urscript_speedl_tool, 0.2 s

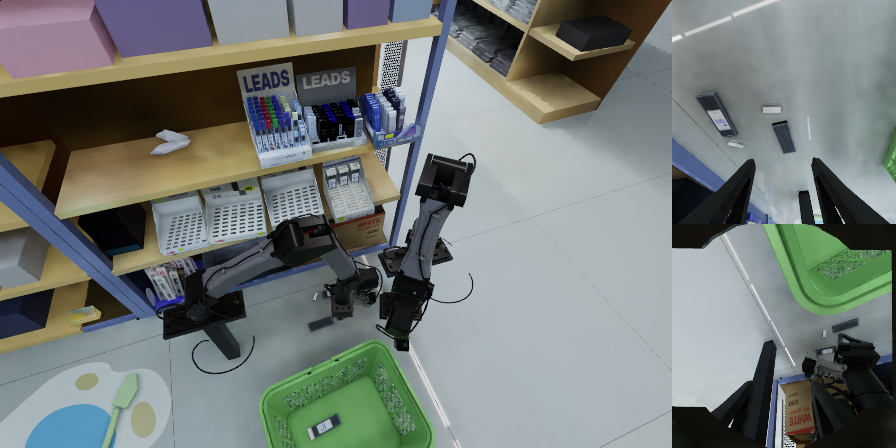R 173 911 393, 0 99 15, -100 -1 5, 64. L 10 1086 482, -11 99 -3, 9 -2 -100, 60. Camera 1191, 0 79 62, 100 0 0

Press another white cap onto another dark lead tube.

speedl(in_tool([0.000, 0.000, 0.000, 0.00, 0.00, 0.00]), a=5) # right
rq_move(77) # right
speedl(in_tool([0.042, -0.015, 0.134, -0.01, 0.02, 0.02]), a=5) # left
rq_move(88) # left
